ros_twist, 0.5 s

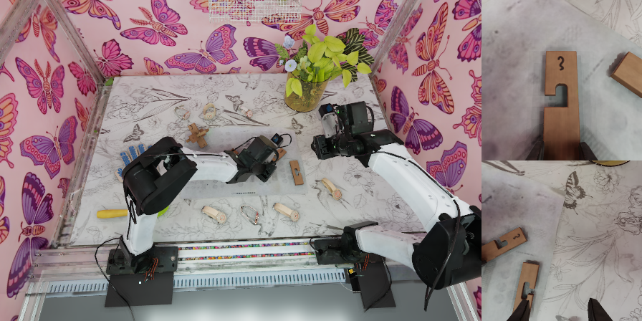R 295 -241 140, 54 15 -83, 26 -96 0, 46. L 298 -89 20, 46 -48 -75, -73 -69 0, 27. Camera -130 30 825, 48 -3 -88, -4 -100 1

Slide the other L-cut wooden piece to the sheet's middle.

right_twist: {linear: {x: 0.000, y: 0.000, z: 0.000}, angular: {x: 0.00, y: 0.00, z: 0.00}}
right_gripper: {position: 0.045}
left_twist: {linear: {x: -0.046, y: 0.016, z: -0.001}, angular: {x: 0.03, y: -0.01, z: 1.20}}
left_gripper: {position: 0.015}
